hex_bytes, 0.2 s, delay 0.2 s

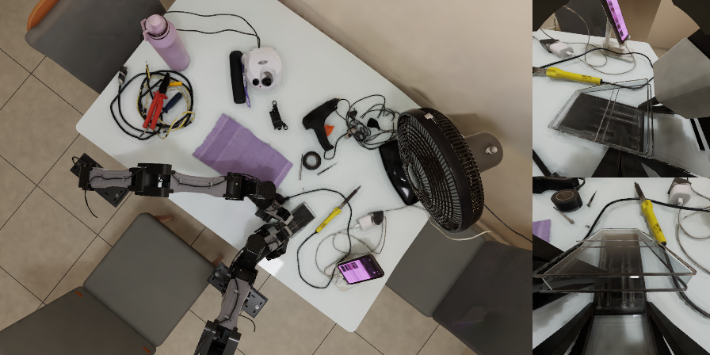R 47 1306 -101, 61 66 45, 59 0 -80, 69. L 61 1283 -58, 64 45 -62, -64 -14 -76, 0. Camera 1320, 0 100 7, 100 0 0

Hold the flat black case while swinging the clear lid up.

8008008008008008004E58B172781393A8E97FBFFF
